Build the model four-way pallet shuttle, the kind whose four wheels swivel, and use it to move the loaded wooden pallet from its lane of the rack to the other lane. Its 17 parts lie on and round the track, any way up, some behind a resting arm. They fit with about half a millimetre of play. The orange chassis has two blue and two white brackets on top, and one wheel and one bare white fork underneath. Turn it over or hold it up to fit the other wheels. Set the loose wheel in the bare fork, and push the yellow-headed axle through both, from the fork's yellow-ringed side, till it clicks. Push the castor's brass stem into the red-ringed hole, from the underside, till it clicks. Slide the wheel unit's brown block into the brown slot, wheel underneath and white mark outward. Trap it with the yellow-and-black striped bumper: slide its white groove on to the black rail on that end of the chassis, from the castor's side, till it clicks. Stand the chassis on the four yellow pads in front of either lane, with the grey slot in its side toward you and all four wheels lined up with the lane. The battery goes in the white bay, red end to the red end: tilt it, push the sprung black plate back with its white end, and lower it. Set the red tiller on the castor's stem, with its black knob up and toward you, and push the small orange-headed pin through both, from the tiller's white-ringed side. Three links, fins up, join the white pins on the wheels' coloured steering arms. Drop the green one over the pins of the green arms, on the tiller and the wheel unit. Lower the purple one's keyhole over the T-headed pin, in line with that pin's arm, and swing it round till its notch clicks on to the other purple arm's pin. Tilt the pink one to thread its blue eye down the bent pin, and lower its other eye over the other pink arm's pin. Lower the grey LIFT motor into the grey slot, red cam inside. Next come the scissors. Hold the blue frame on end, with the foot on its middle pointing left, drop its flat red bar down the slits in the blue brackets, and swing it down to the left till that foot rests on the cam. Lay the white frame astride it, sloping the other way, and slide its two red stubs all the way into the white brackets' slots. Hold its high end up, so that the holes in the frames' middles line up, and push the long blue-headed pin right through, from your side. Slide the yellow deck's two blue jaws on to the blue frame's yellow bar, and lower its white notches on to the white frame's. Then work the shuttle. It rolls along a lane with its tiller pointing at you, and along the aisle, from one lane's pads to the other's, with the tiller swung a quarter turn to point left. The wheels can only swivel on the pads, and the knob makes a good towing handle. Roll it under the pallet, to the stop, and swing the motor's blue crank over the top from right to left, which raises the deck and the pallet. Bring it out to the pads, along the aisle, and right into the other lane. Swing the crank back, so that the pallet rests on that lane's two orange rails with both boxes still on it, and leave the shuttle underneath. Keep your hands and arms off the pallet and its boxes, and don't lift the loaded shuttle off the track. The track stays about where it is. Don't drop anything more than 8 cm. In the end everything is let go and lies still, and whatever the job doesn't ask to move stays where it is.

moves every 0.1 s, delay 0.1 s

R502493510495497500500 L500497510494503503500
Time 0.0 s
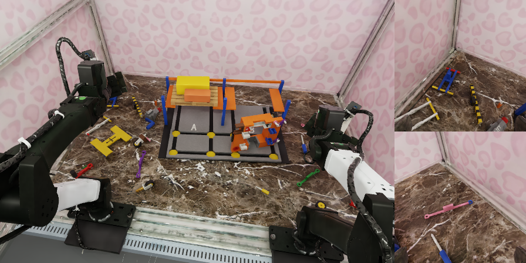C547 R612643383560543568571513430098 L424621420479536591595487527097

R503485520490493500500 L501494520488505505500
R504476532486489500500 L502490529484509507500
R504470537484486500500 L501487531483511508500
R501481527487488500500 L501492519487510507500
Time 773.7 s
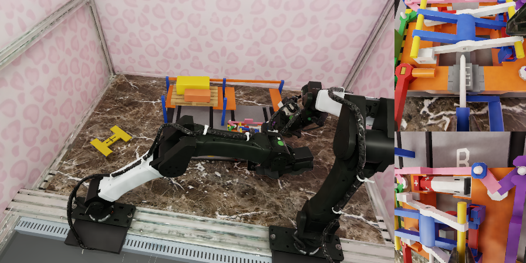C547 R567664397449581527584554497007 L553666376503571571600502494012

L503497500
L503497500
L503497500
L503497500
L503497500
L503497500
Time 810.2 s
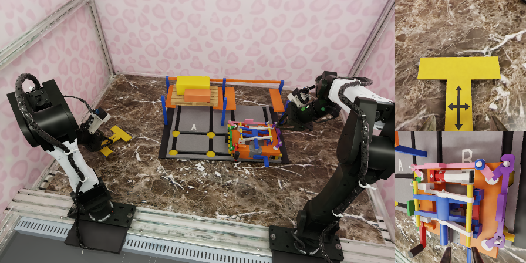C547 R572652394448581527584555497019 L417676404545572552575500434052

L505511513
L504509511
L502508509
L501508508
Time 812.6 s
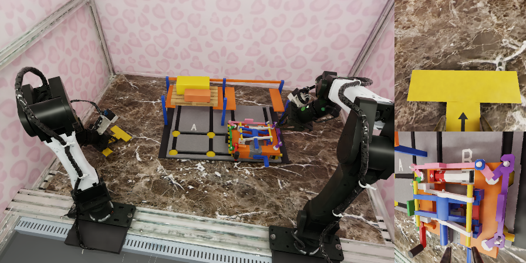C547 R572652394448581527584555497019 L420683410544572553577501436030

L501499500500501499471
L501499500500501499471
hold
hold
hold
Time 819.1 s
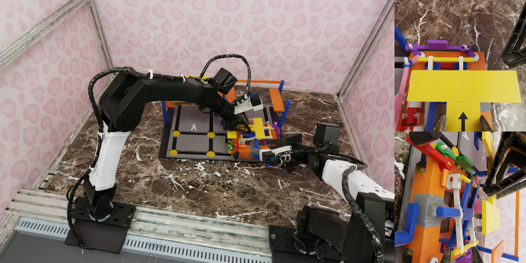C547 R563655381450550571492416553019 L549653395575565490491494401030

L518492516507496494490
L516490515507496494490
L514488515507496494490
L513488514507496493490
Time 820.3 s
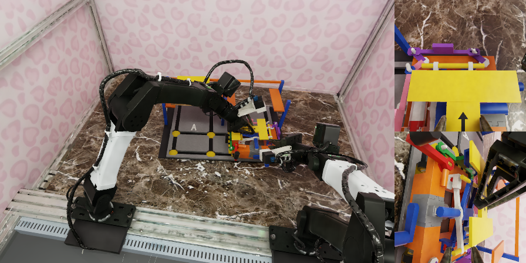C547 R563655381450550571492416554019 L553657397576564491491497400030

L506492509505497496490
L504494506504498497490
L503495504502498498490
L501497501
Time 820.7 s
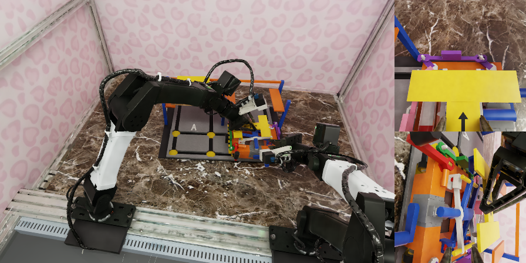C547 R563655381450550571492416554019 L554656400579562495494501400030

hold
hold
hold
hold
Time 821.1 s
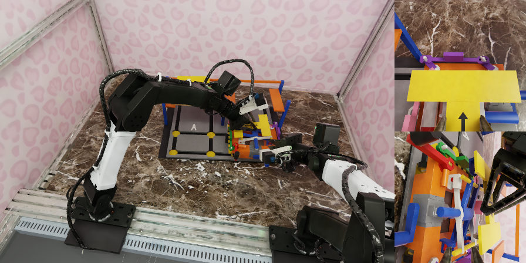C547 R563655381450550571492416554019 L554656400579562496495501400030

L499498499
L499498499
L499498499
L499498500
L500497500
L500497500
L500497500
L500497500
L500497500
L500497500
L500497500
L500498500
L499501501
L499504501
L499504501
L499507502
L499509503
L499511503
L501512503
L501511502
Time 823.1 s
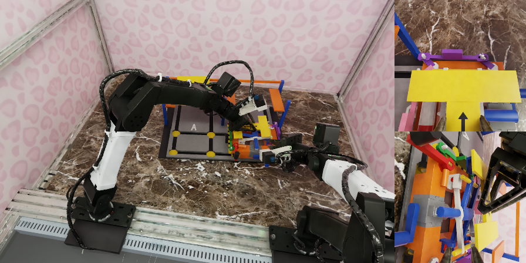C547 R563656381450550571492416554019 L554657400578562496495500400030

L502511502
L501511502
L501512501
L500512501
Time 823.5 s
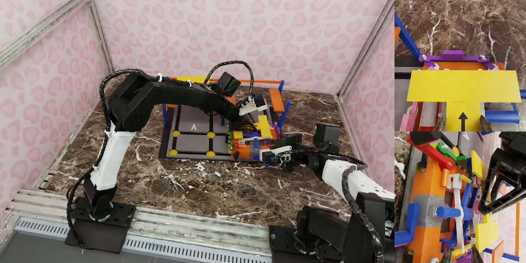C547 R563656381450550571492416554019 L554656400579561496495501400030

L500512501
L500511501
L501510500
L501509500
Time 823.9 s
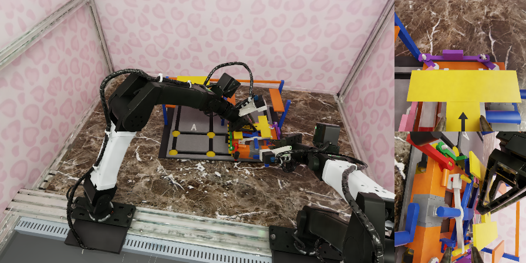C547 R563656381450550571492416554019 L555657400579561496494501400030

L500506500
L499503500
hold
hold
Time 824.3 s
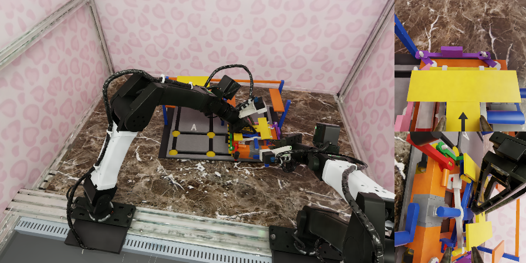C547 R563656381450550571492416554019 L555660400579561496494500400030

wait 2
L501499501501500499508
L503499500
L504498499
L505498499
L505499499
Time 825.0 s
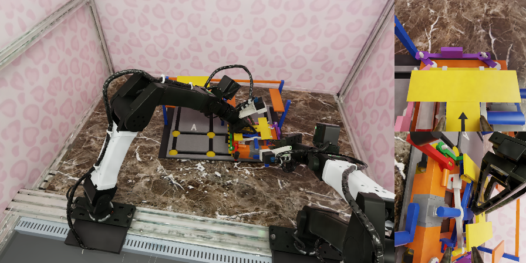C547 R563656381450550571492416554019 L555659400579561496494501400030

L505499500
L506498500
L507497501
L507496501
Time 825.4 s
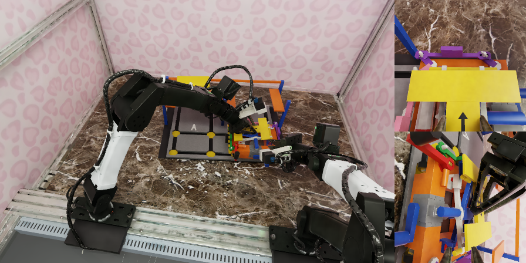C547 R563656381450550571492416554019 L555660400579561496494501400030

L507496501
L507496501
L506496500
L506496500
L505496500
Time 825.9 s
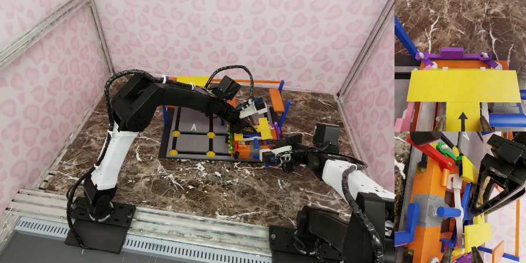C547 R563656381450550571492416554019 L556660400579561496494501400030

L503496500
L501498501
hold
hold
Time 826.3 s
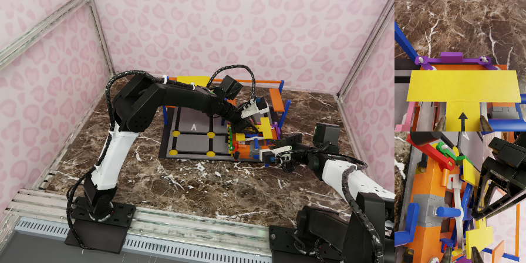C547 R563656381450550571492416554019 L557659400580560496494502400030

hold
hold
hold
L502499500
L504499500
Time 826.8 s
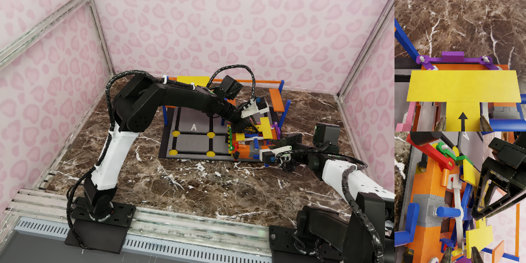C547 R563656381450550571492416554019 L557659400579561497494502400030

L506499500
L507500499
L507501498
L507500498
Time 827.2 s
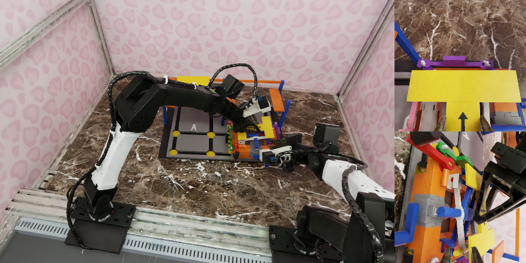C547 R563656381450550571492416554019 L558659400579561497495502400030

L504500499
L502501499
hold
hold
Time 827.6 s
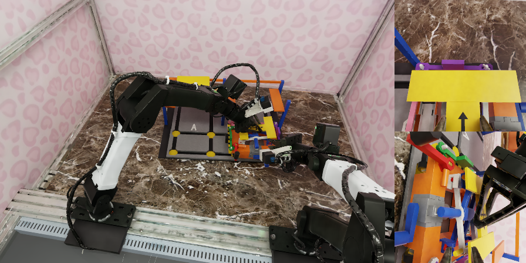C547 R563656381450550571492416554019 L560658400579561497495502400030

L500503499500502502500
L500504499500502503500
L500505499500502505500
L500504498501502505500
L500503499502502505500
